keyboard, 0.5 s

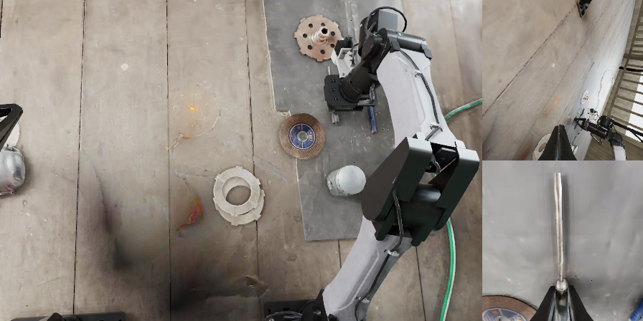R 322 753 273, -1 100 -4, 100 1 6, 14. L -262 582 177, 44 58 68, 32 -81 49, 0. Camera 767, 14 97 19, 99 -15 0

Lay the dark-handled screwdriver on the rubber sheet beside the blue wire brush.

R> r8 z16
